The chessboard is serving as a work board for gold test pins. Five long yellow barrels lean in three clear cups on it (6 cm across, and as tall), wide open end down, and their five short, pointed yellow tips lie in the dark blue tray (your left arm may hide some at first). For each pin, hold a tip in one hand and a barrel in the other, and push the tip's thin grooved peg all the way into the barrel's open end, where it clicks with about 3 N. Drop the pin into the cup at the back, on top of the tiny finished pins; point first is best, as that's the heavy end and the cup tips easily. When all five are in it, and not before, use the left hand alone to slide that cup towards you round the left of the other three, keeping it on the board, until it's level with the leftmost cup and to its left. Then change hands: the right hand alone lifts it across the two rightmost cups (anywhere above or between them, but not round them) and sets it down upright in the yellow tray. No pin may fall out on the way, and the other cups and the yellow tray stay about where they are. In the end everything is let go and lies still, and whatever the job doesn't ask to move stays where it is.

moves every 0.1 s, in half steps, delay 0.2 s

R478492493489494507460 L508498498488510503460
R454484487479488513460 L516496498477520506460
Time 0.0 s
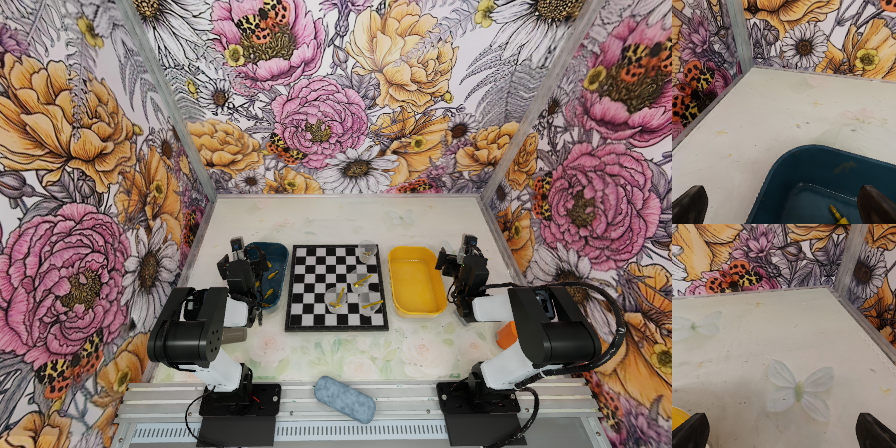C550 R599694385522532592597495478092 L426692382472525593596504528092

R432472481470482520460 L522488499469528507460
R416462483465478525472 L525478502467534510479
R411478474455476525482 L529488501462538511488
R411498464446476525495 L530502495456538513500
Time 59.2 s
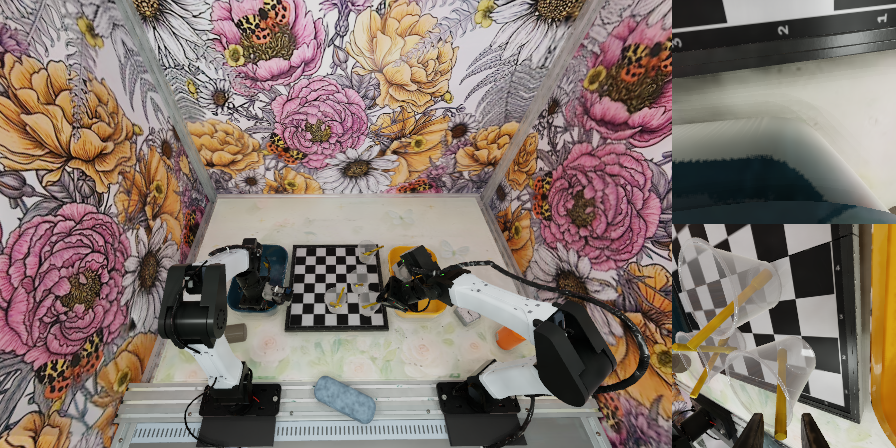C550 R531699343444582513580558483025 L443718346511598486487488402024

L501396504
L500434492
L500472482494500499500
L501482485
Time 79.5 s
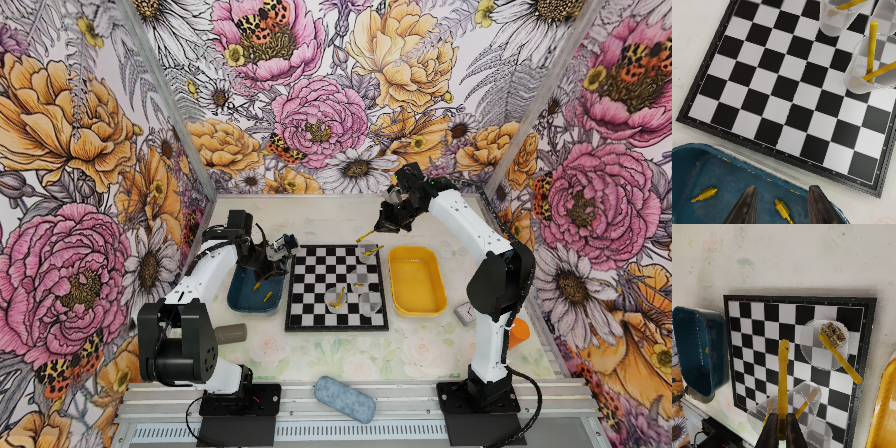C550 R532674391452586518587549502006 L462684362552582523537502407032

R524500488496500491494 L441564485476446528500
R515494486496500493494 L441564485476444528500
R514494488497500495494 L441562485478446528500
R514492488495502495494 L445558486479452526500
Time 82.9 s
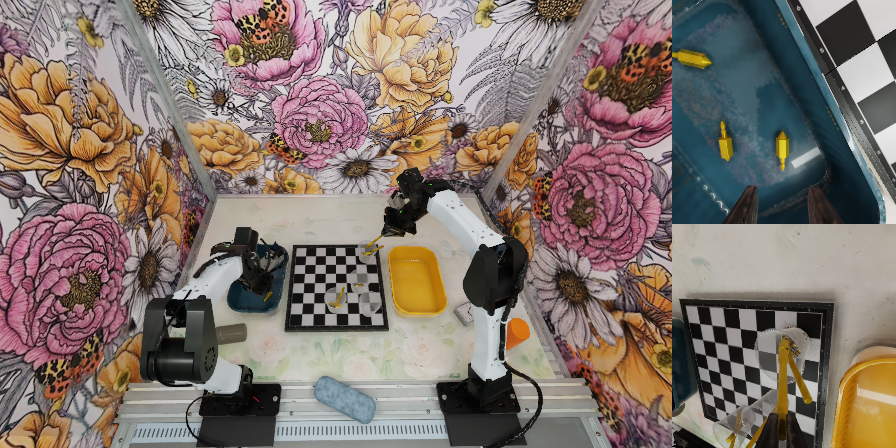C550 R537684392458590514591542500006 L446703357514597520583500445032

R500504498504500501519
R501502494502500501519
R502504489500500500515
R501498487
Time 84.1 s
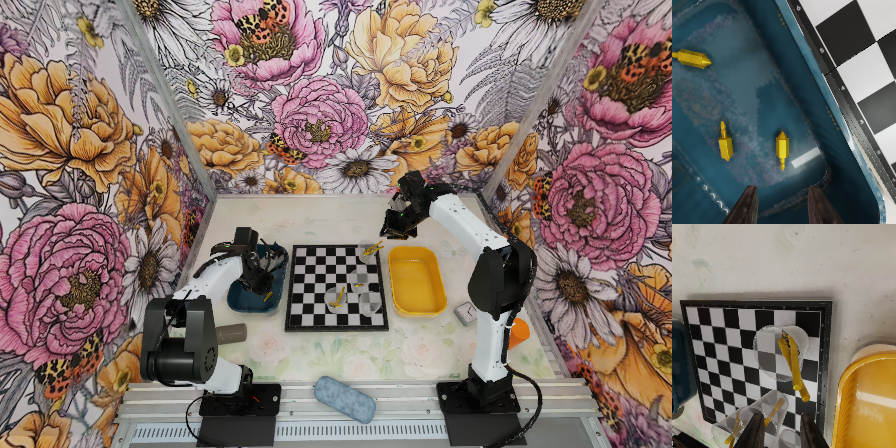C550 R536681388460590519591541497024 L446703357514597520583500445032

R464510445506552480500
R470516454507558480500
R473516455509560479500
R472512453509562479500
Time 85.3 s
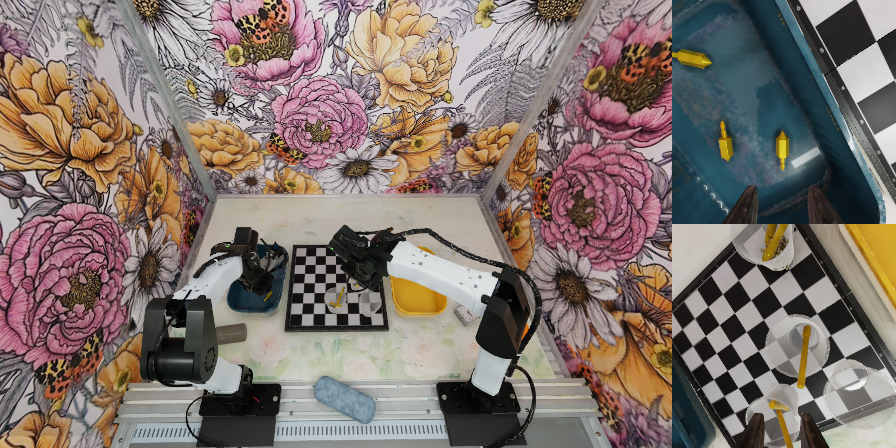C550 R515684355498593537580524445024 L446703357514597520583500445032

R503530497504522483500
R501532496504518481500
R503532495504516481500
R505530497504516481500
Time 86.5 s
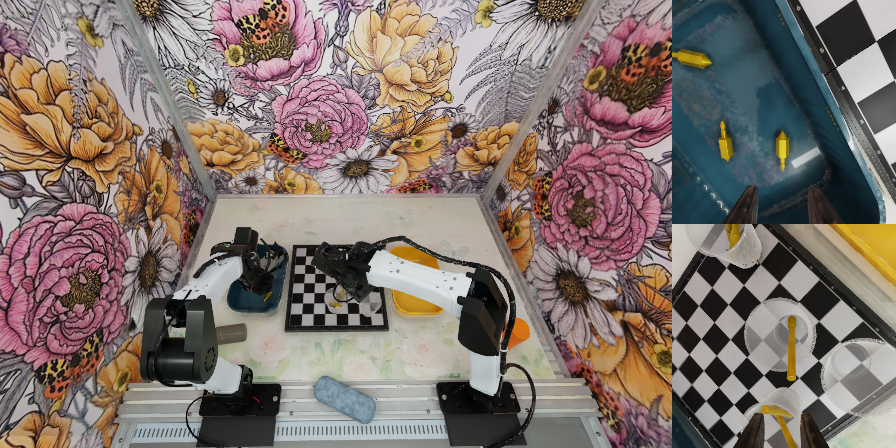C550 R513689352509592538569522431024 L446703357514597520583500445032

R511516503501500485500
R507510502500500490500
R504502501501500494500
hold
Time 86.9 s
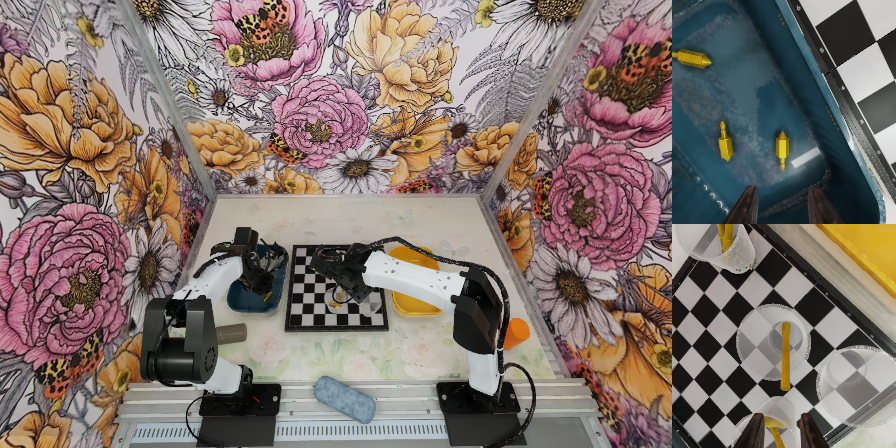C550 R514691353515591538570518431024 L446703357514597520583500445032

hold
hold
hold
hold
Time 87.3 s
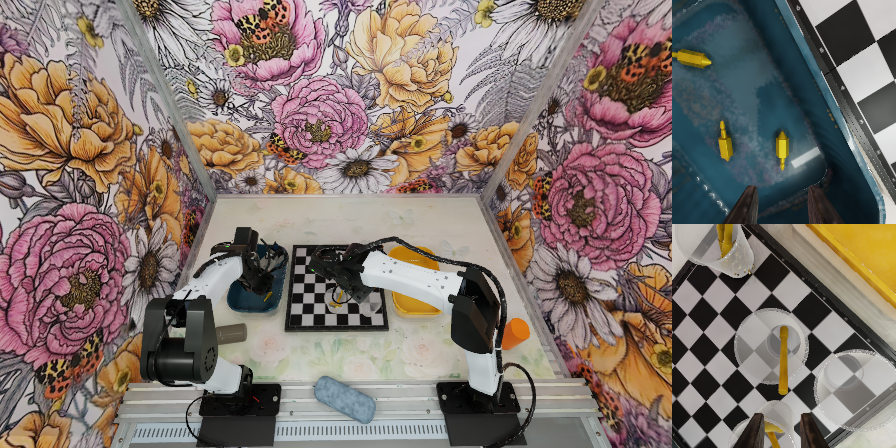C550 R515691353516591539570517431024 L446703357514597520583500445032

R501514504 L500520502
R502526510 L500540502
R503534514 L499554504
R507540513 L499556513
R507538513 L500544518
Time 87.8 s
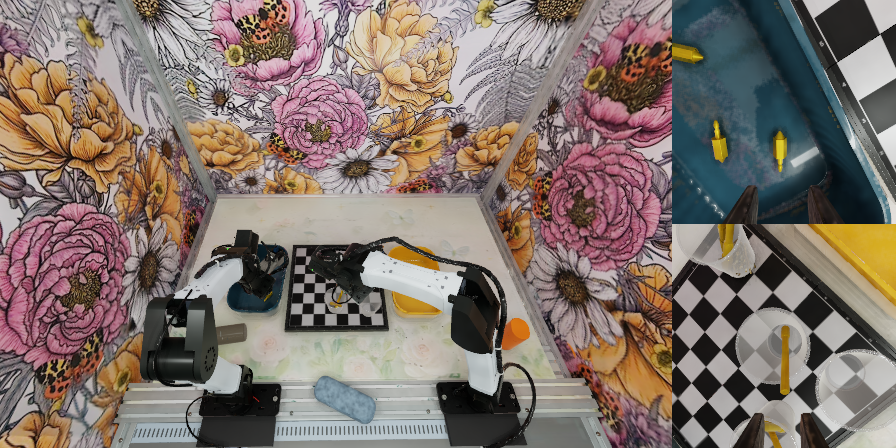C550 R514692353516591539570518431024 L446707355514597518583499445032

R508536515 L501534520
R508534515 L500528518
R507534513 L499526515
R507528511 L501518512
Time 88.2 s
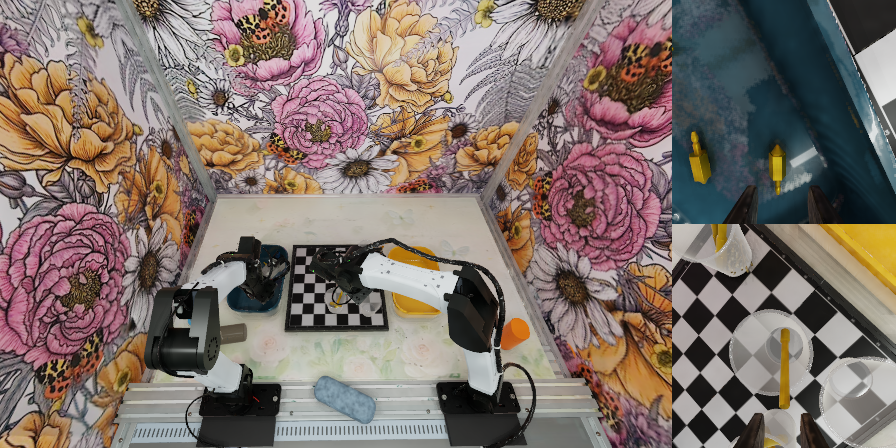C550 R515696354516591539570518430024 L446713356514597519583499445032

R506522507 L500518510
R507518504 L500518510
R507516502 L500524508
R509516502 L499524506
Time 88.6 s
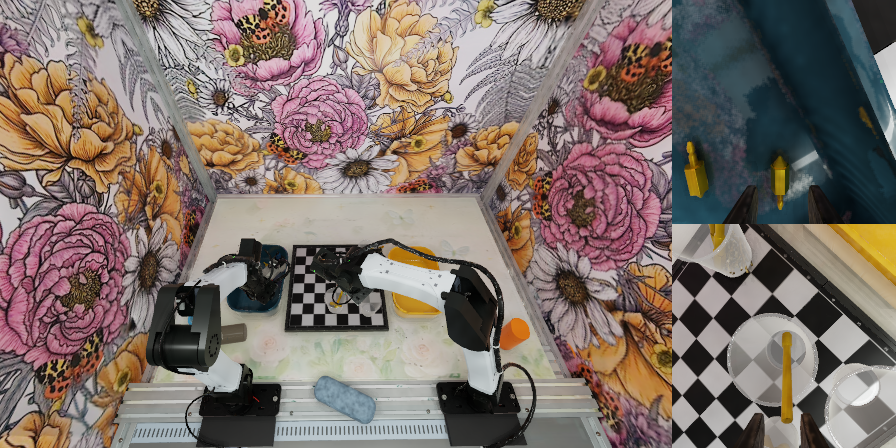C550 R515697355516590540570518431024 L446715357514597520583499445032

R507514502 L499518506
R507512502 L500512508
R502506501 L502508508
L501508506
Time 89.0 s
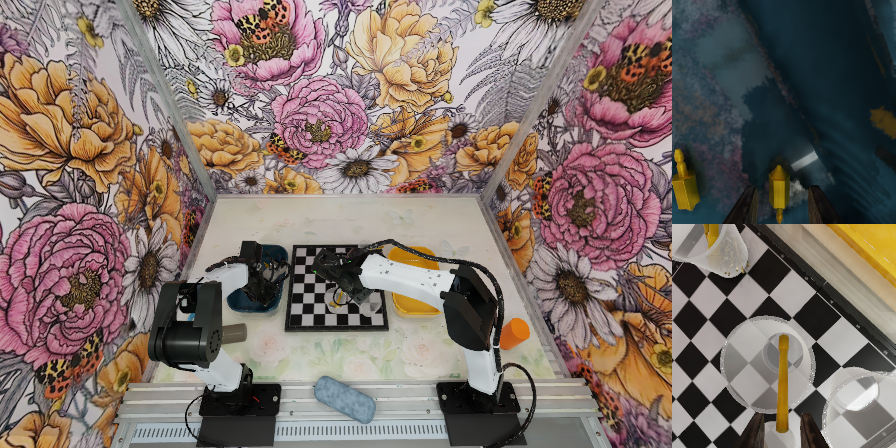C550 R516699355516591539570517431024 L446717357514597520583499445032

L501508504
L499508504
L499506504
L500504502
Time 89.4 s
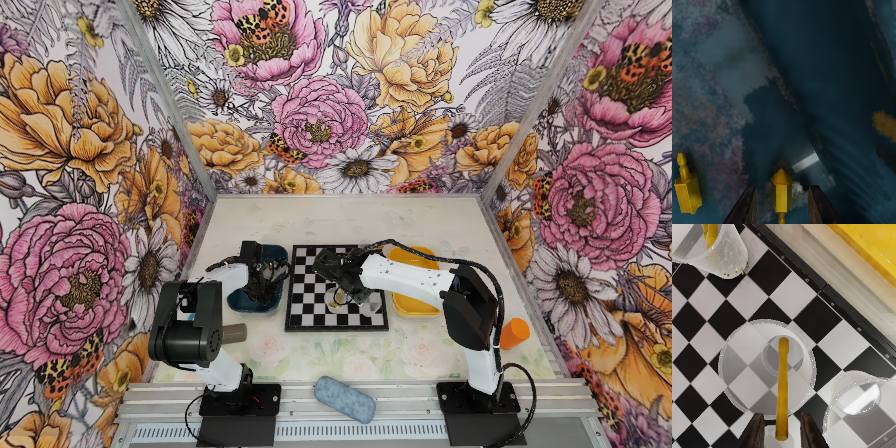C550 R516699356516591539570517431024 L446718357514597520583499445032

hold
hold
hold
hold
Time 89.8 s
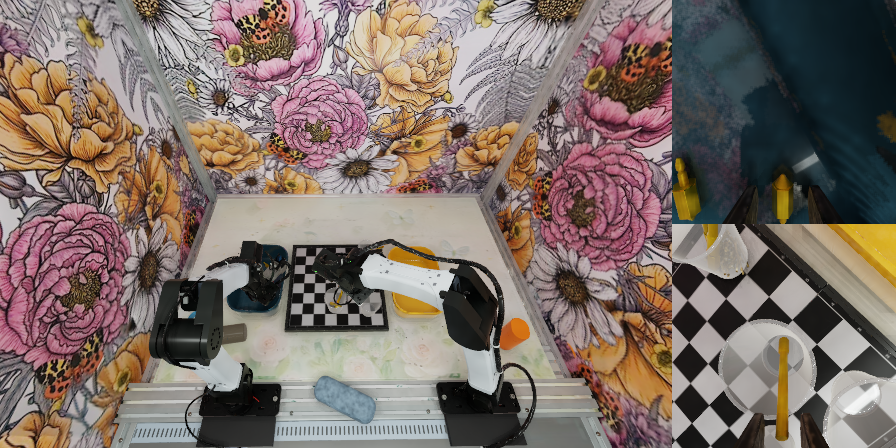C550 R516699356516591539570517431024 L446718358514597520583500445032

hold
R500500500500500500476 L500500498498500499469
R500500500500500500476 L500500500498500499469
R500498500500500500492 L500500498498500500486
R500498500500500500494 L500500498498500500490
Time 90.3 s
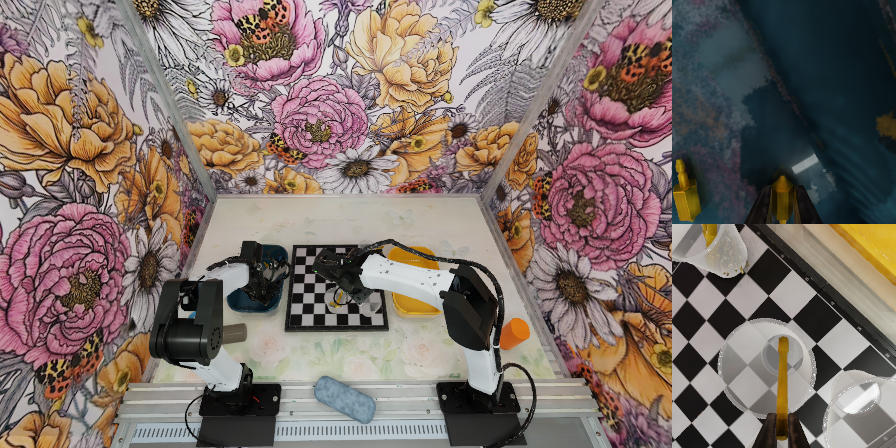C550 R516699355516591539570517431006 L446718358514597520583499445011

R500500500500500500494 L500500498498500500490
R500498500500500500494 L498500499498500500490
R500490498 L500482498
R497480497 L500464498
R497472495 L500436500
R497462495 L500410508
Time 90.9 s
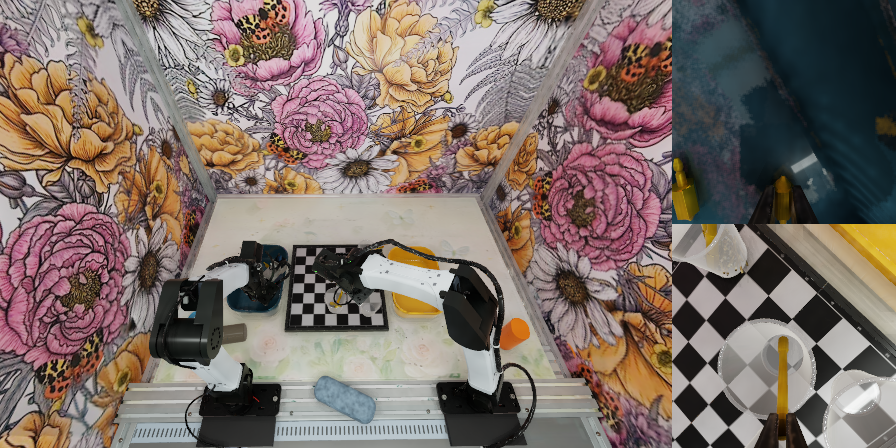C550 R516699355516591539570517431006 L446718356514597517583498445011

R493454496 L499390513508500500490
R492448492 L500386508508500500490
R489436488 L507414502501484496490
R488424484 L514442499494470491490
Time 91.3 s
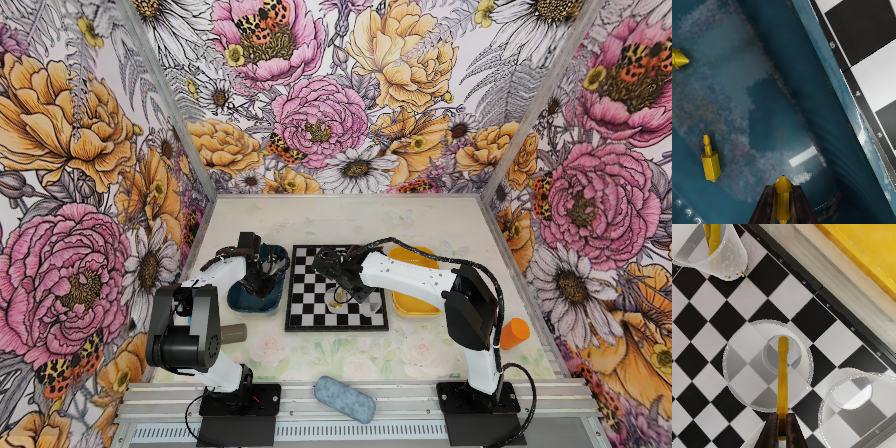C550 R516696355517591538571516431006 L446706358514597518583498445012

R486422485 L520462499488456486490
R489430488 L526466506488450484490
R494448491499496504494 L529468511488446484490
R494466493498488509494 L530472513486444485490
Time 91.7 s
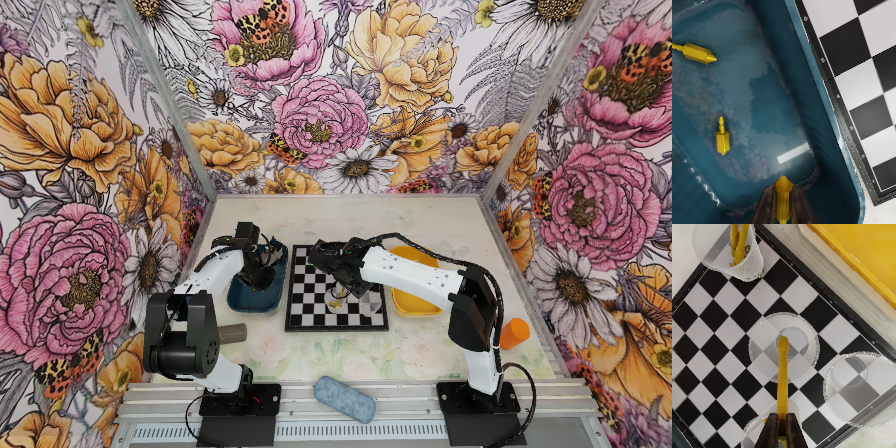C550 R513685354515591539570518431006 L448700358515598516591492459012

R495476495497480513494 L529472511486444483490
R491468498499476521494 L528472512486444483490
R483456506501474529494 L528472512488442482490
R478450511504472532494 L529472511488442482490
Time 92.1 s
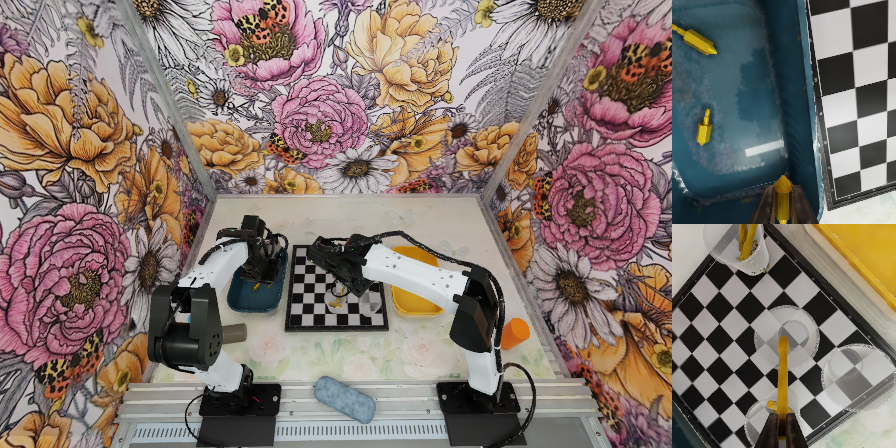C550 R513685353511592537575517436006 L451697360518598512597484484012

R472454513504472532494 L532472513488444482490
R472458511504470532494 L532470513486444483490
R470458511504470532494 L532470515486444483490
R470456513504470534494 L530472513486444483490
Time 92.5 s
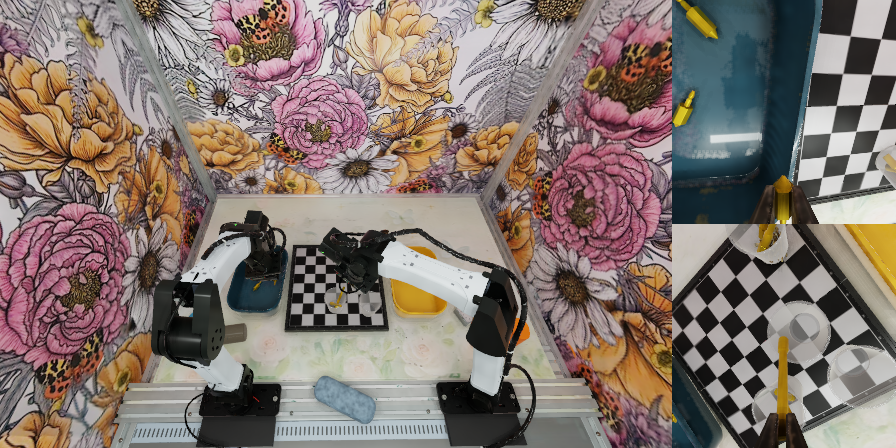C550 R512681354497593536579524444006 L455695362522597510596477512012

R466452514506470534494 L529472511486444483490
R466450512506468535494 L529472511486444483490
R465450510506468535494 L531472511486444483490
R465450510506468535494 L532470513486444483490
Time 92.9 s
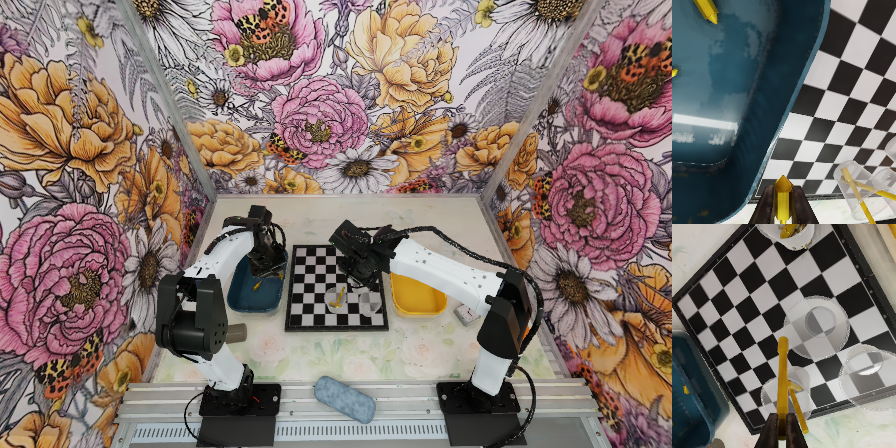C550 R511680356483593532582532453006 L459693364527596509588472539012

R466446512506468535494 L532472513486442483490
R464446511507468537494 L532470513486442483490
R465444510507468537494 L532472513486444483490
R465442508507468537494 L532470515486444483490
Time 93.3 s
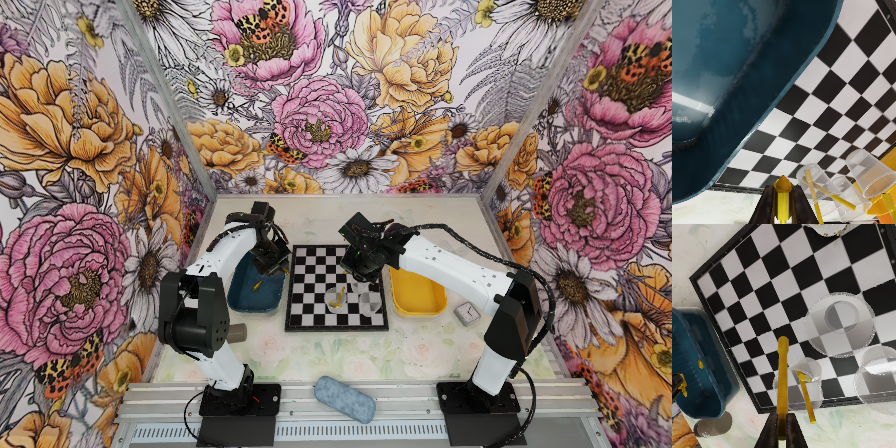C550 R509678357468591527583540462006 L463690365531595509572470562012

R465440510509468539494 L532470515486444483490
R465438508509468539494 L532470513486444483490
R465438508509466539494 L534470512486444483490
R463436509511466538494 L534468512486444483490
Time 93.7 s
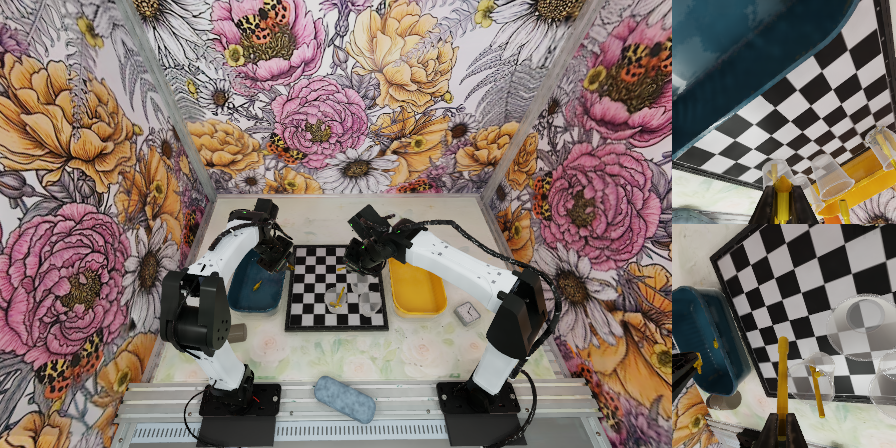C550 R507676359456587521582549471006 L467688366535593510551472581012

R463436509511466538494 L533466509485442481490
R463436509511466538494 L530464507487442480490
R463436509510466541494 L530464505489448482490
R464436511510466541494 L530460505492452483490
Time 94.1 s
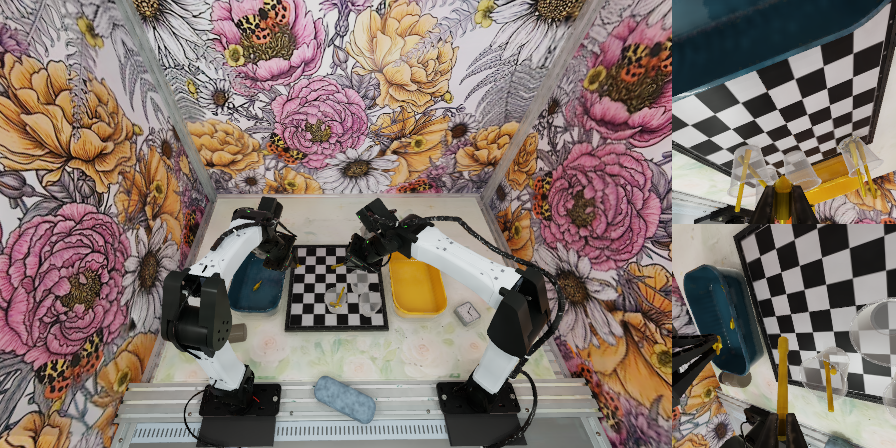C550 R505673360444581514579558480006 L470687366538592510526479594012

R462440511509468539494 L525460502497466488490
R460442512511468536494 L521458503504478491490
R460448512510472533494 L515458503506488492490
R462448513510472533494 L515456504511494493490
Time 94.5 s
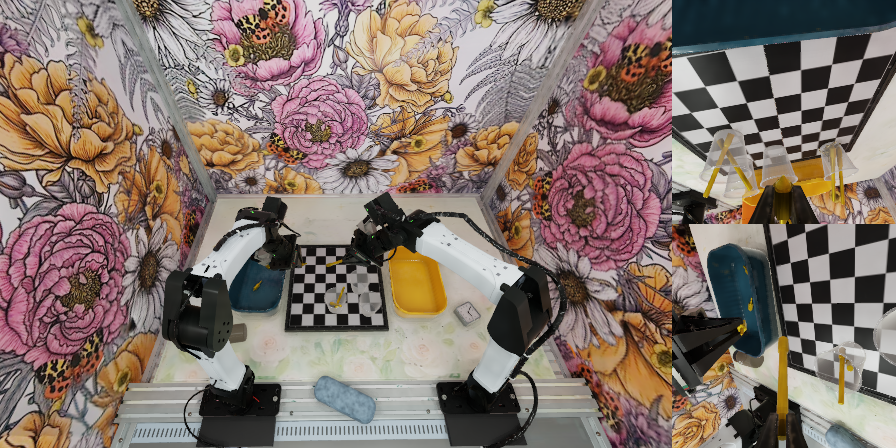C550 R504670360433574505573567488006 L473686366539591510508485599012

R466446512510472535494 L515456504511496493490
R468448514511476530494 L515456504511498495490
R473452509512482526494 L514456505511498495490
R475456508511486522494 L509458504511498495490
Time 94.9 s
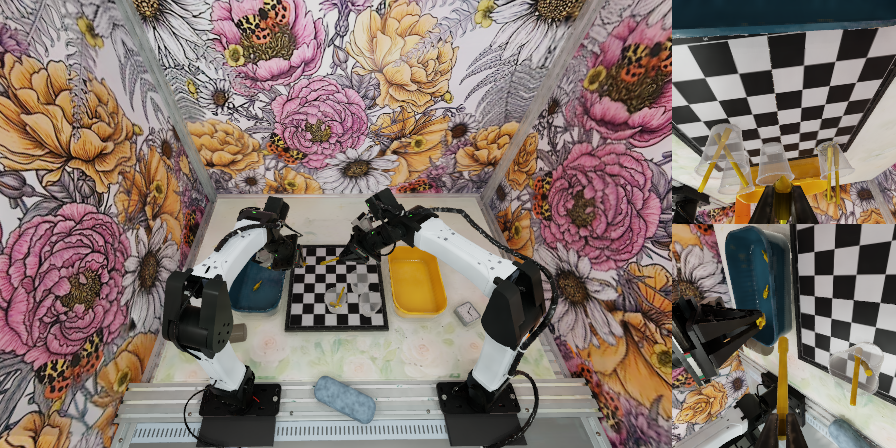C550 R502668361427568498568573493006 L475686366539591511506486599012

R477458508511490518494 L507462502511498495490
R480460509510492516494 L507464502511498495490
R480462511512492516494 L507464502511498495490
R483468508510494514494 L505468503509500496490
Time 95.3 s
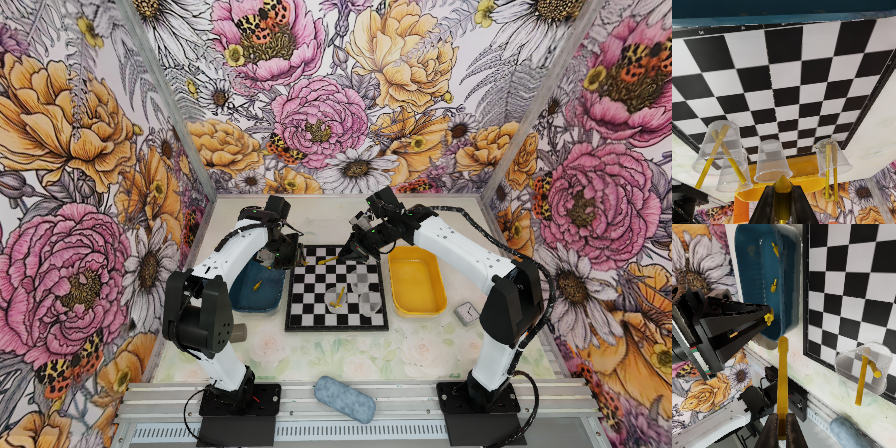C550 R500666361424565496566575496006 L475684366540591512505485599012

R489480507506496509494 L505480503505500497490
R495490503 L503492503
R497496503
hold
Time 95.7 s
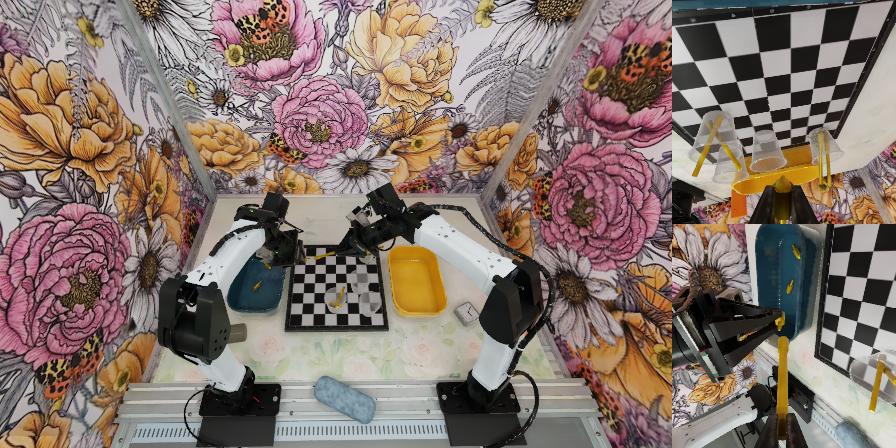C550 R498662362421561497561579501006 L476680367541590516504481598012

hold
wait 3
L504496499499500504490
L510492500499498506490
L510492500499498506490
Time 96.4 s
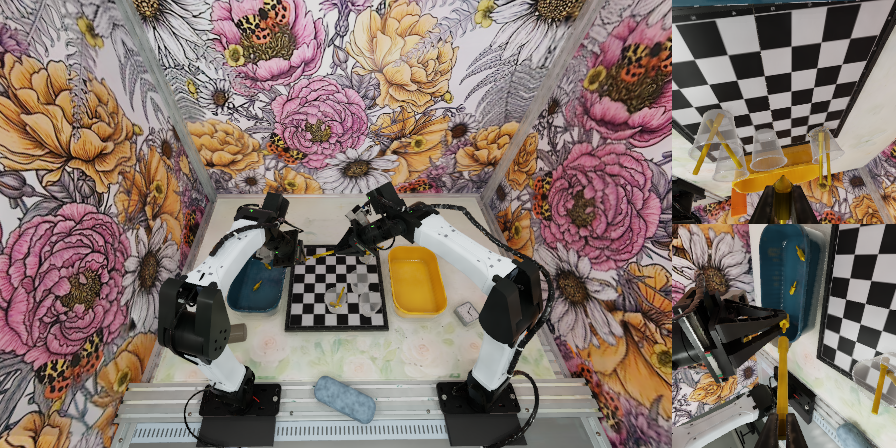C550 R498662362421561497561579501006 L476680367541590515504481598012

L506498499499496506490
L498504499497496505490
L498504500497496505490
L499502502
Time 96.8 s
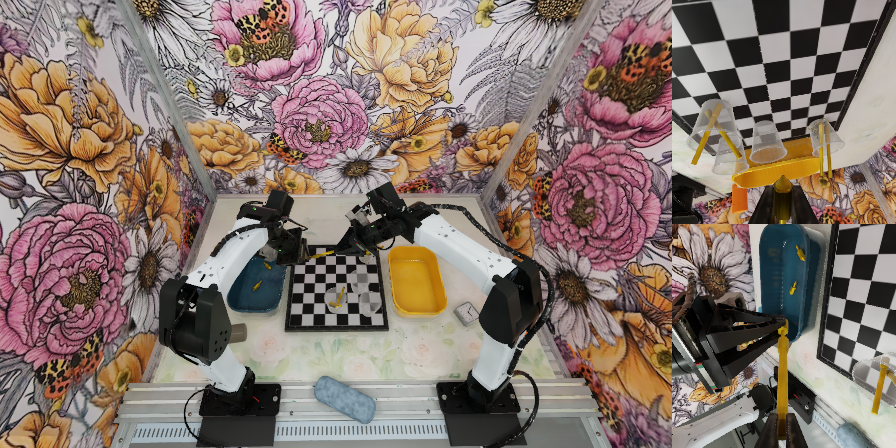C550 R498662362421561497561579501006 L479678366542590515505481598012

L500502502
L500504502
L502504501
L502504501
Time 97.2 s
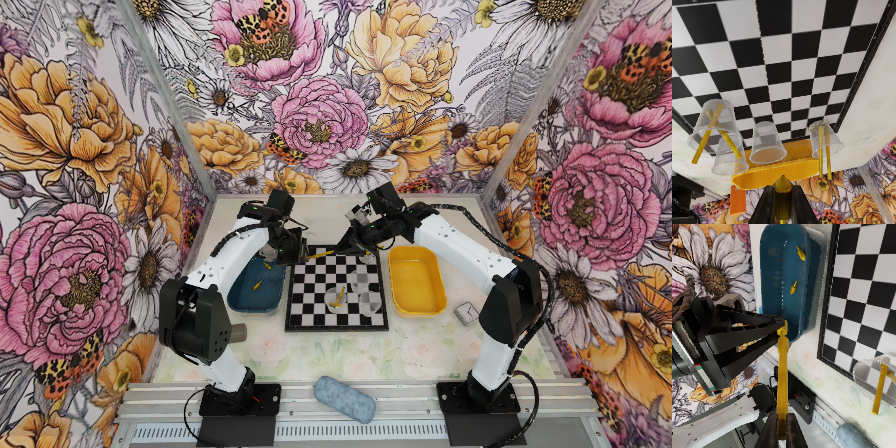C550 R498662362420561497560580501006 L479677366540590516504481598012

L500504502
L502504501
L502504501
L500504502
L502504501
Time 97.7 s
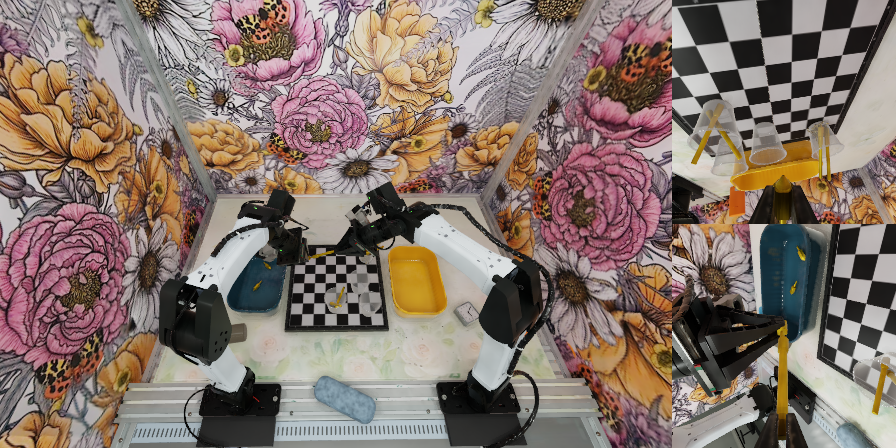C550 R498662362420561497560580501006 L479677366539591516504481598012

L502504501
L500504502
L499506502
L499506502
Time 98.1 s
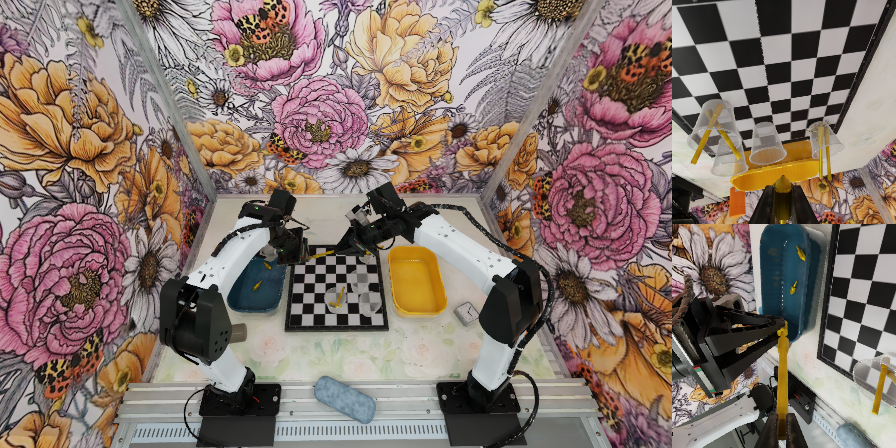C550 R498662362420561497561580501006 L479677366539591516504481598012

L498504500
hold
hold
hold
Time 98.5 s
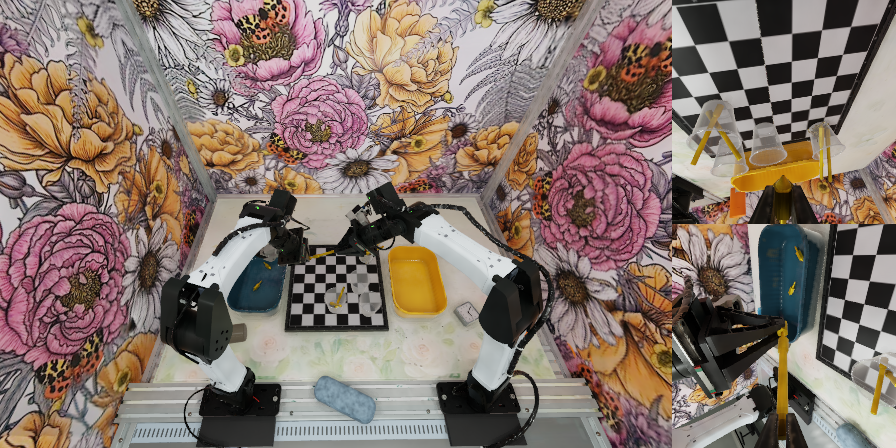C550 R498662362421561497561579501006 L479678366539591515504482598012

L504498501
L510494500
L515492501
L518488498
L516486498
L514488497
L516486496
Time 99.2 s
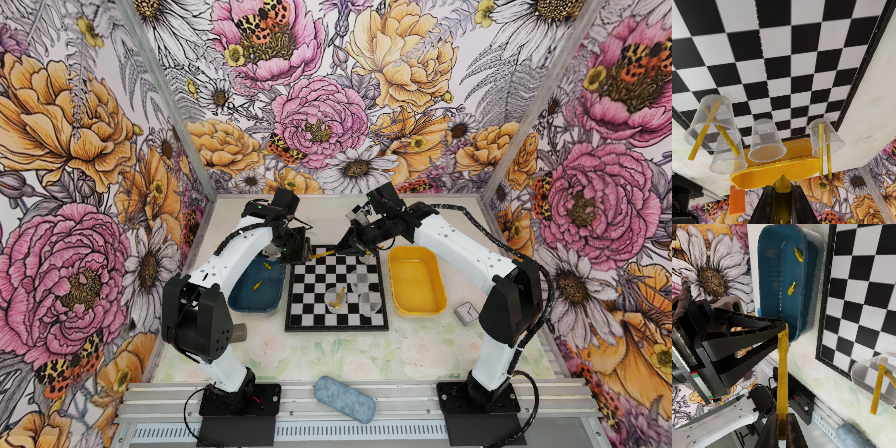C550 R498662362421561497561579501006 L481677366539591515504482598012

L517486496
L512490497
L512490499
L512488499
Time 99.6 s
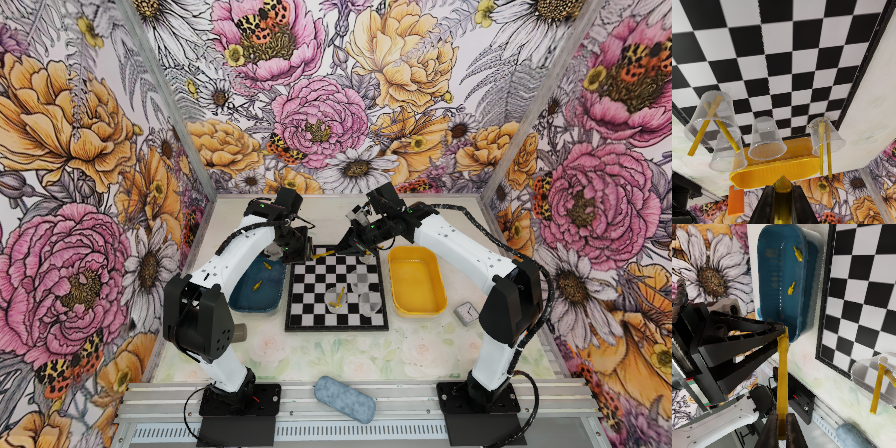C550 R498662362421561497561579501006 L482676366538591515503482598012

L512490499
L512490499501504498522
L512488499503504497522
L510490498503504497518
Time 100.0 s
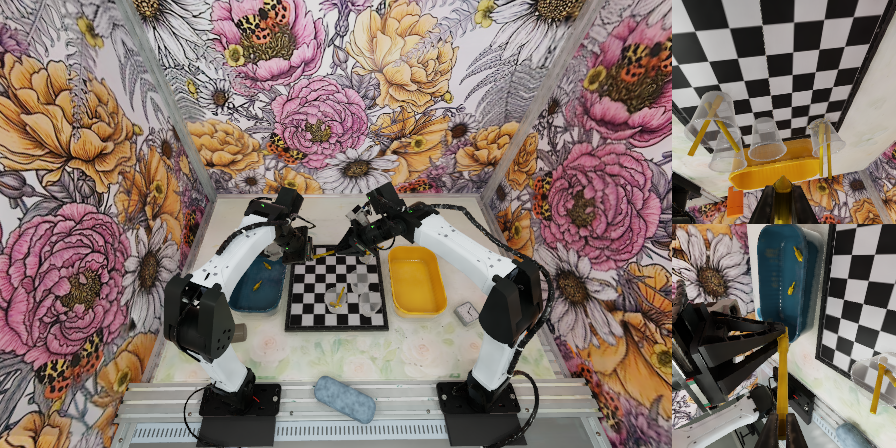C550 R498662362421561497561579501006 L482676366538591515503483598015

hold
L494502499
L494502499
L473500500
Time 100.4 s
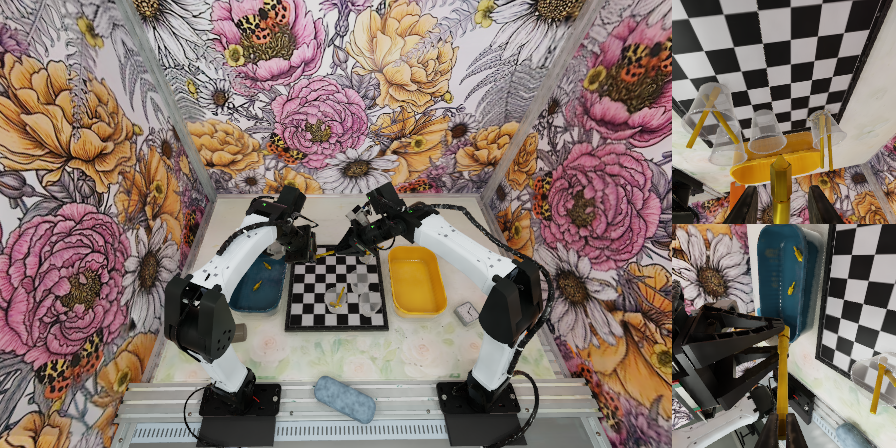C550 R498663362421561497561579501006 L484674366540590515505481598032

L453498501
R520504514493510496494 L430496498
R542508529485518489494 L412494494
R540508529485518489494 L435494485
R553510539480524486494 L464498480514548509500
R559510539477530483494 L490500478533588517500
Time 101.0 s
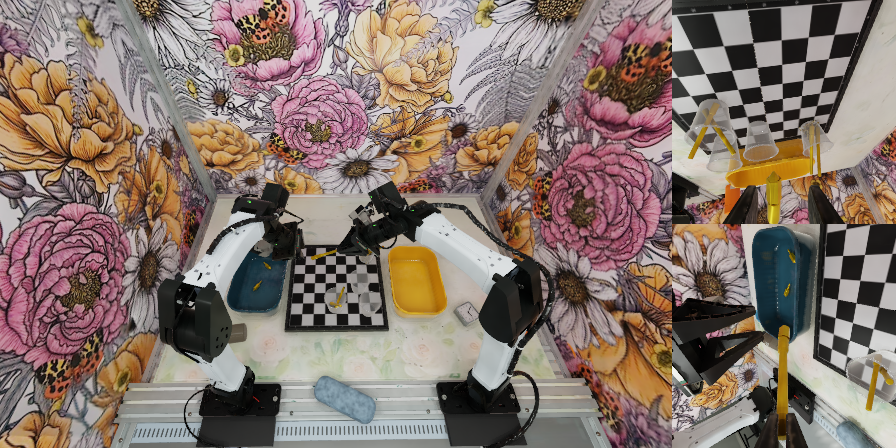C550 R502664365423563498563577493006 L472673369539590518501480598032

R549506531482524486494 L499502480530584515500
R558510535479528482494 L498502484539598517500
R565514538474530479494 L499502486546614522500
R553510531479526482494 L499502486539594517500
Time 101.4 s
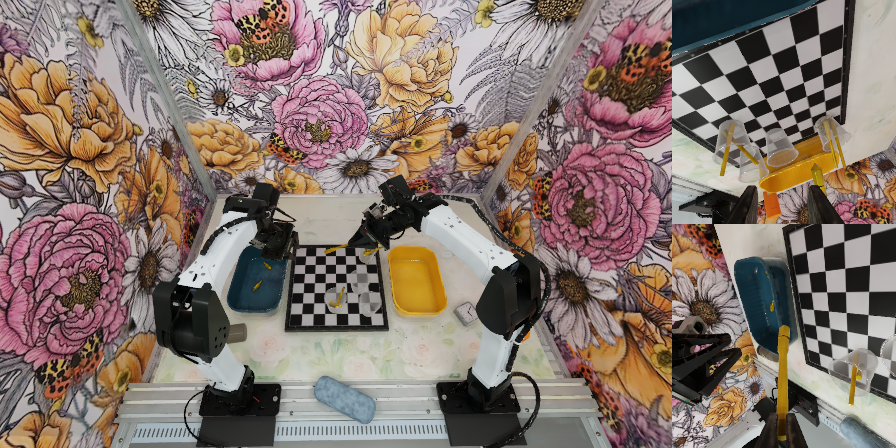C550 R510666371426568501566572478006 L471673368540590516536468588032

R560516535477528481494 L483512488529578518500
R565520532473532480494 L468524487519562518500
R552514527477526483494 L468524487510544514500
R560522529475528481494 L458534488506542517500
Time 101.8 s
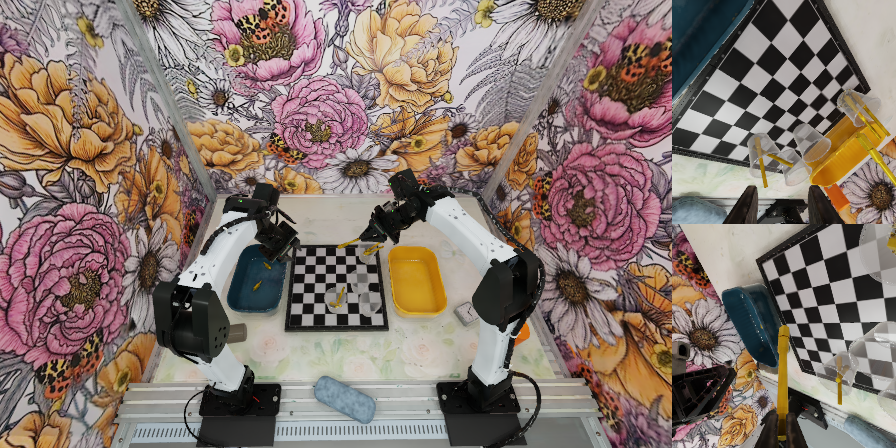C550 R518668378432573504566564461006 L471673367540590515570459558032

R567526529472530478494 L452542489507544521500
R553522522477524481494 L458542489504536517500
R561528524474528479494 L454550490503538520500
R565532523472532478494 L451552491503542522500
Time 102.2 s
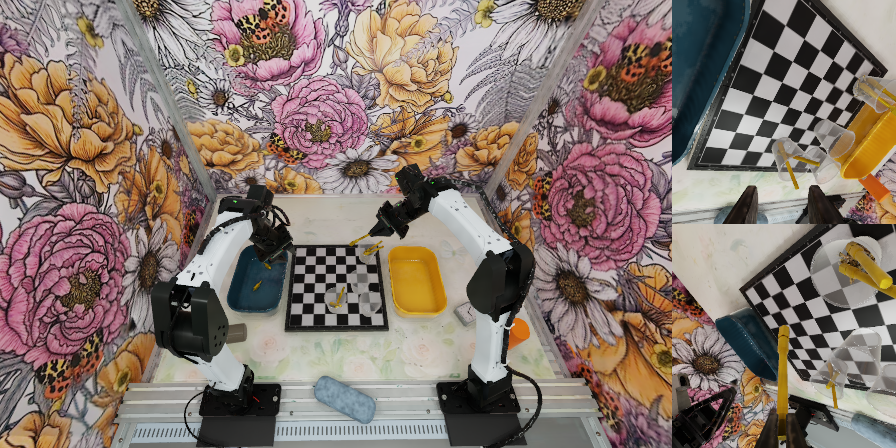C550 R527671385438578505564554445006 L465676367538592514582460542032

R552524518477526481494 L457546492501536520500
R537518508482518486494 L451548493503538522500
R521508493489508490494 L447550492504544524500
R512500489492504494494 L438558492504550526500
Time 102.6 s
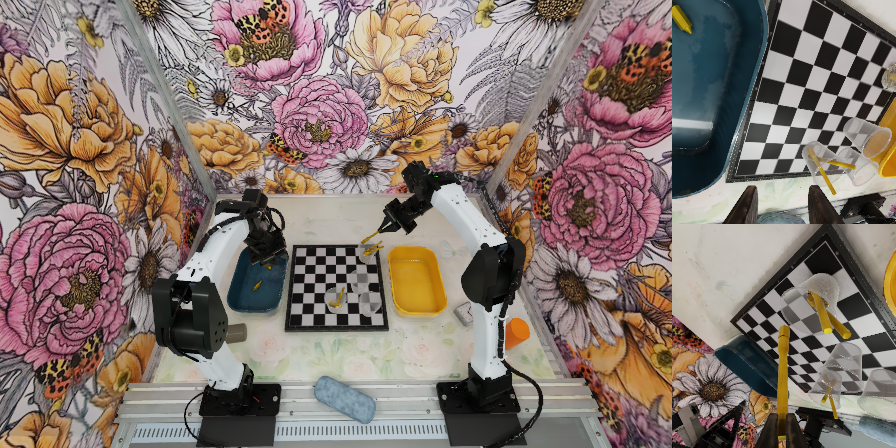C550 R534675390444583505560544433006 L460680367534594511590465526032

R508498492497502495494 L435562493507552527500
R508498492497502495494 L435562495509554529500
R507498494 L435560495509556529500
R503498495 L436556499511558528500
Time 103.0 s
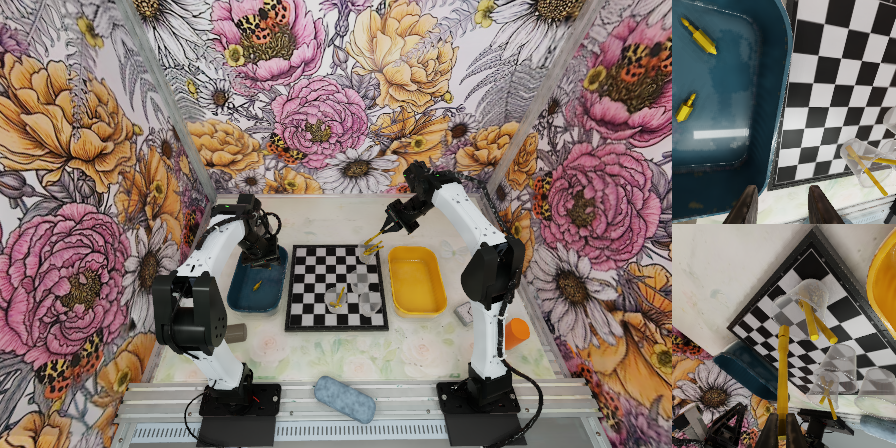C550 R535675389445584503559542431006 L452687365527596508596473505032

L435558501511558528500
L451546500506542523500
L455544501505540521500
L459540502505536519500
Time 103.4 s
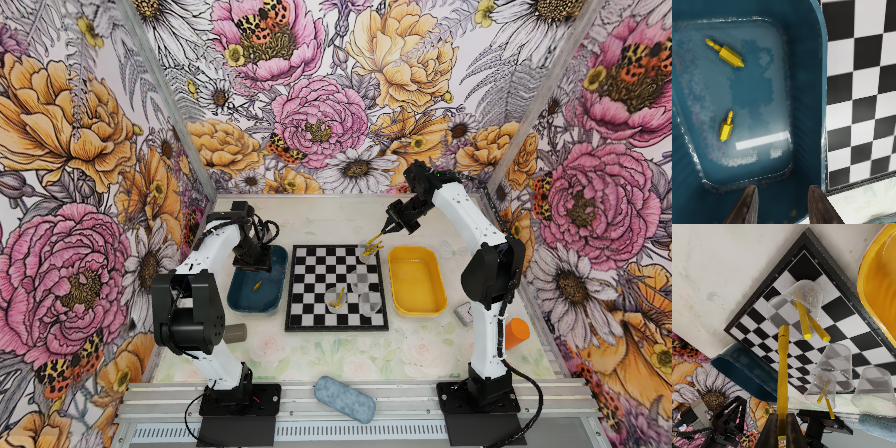C550 R536675388447584503560540430006 L445693365519598508596483480032

L456544496503536520500
L464536496502526516500
L468534497499522515500
L472530496501520512500
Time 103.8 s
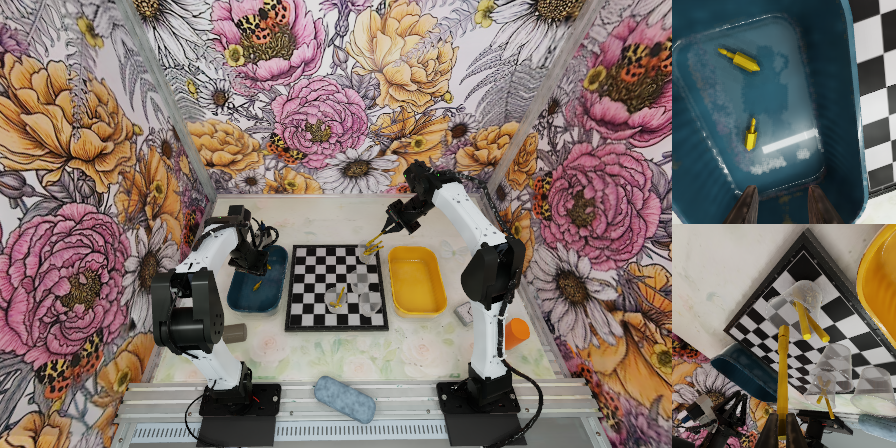C550 R536675388447585503560540430006 L440697366514599510593490465032

L472532494499520513500
L471532492499518513500
L474530494499518513500
L474530494499516513500
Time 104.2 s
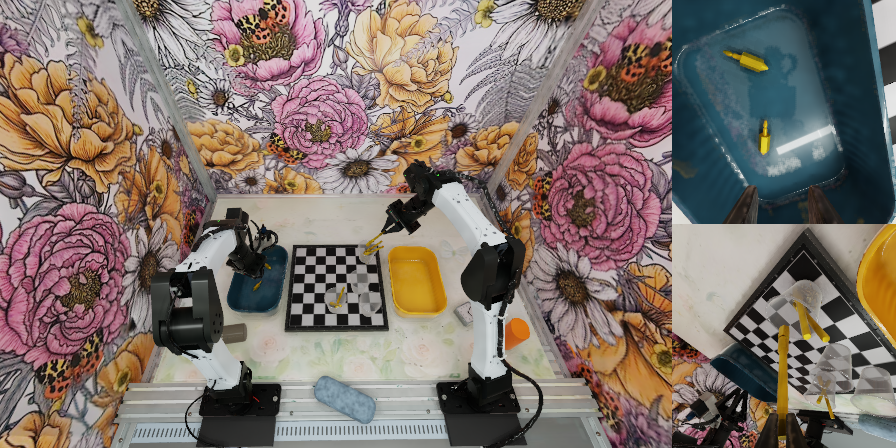C550 R536675388447585503560540430006 L438699366512599511590494456032

L476528493498514511500
L480524494498510509500
L484520494496506509500
L486518493496504507500
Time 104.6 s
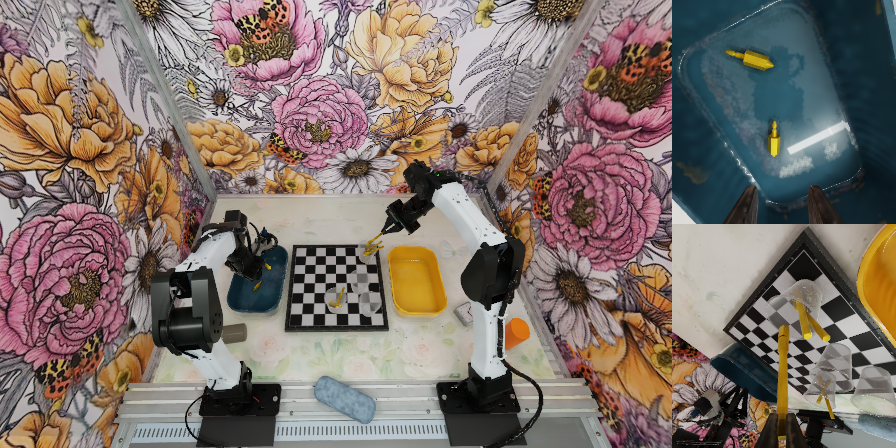C550 R535675388447585503560540430006 L436701366510599512587497451032

L487518491495502505500
L489518490495502505500
L490514492495502505500
L493510496
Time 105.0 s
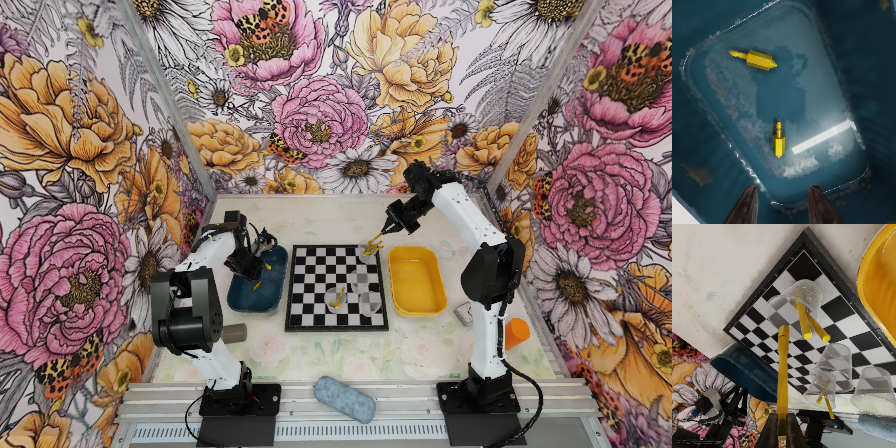C550 R535675388447585503560540430006 L436702366509599511586498449032

L496504499
hold
hold
hold
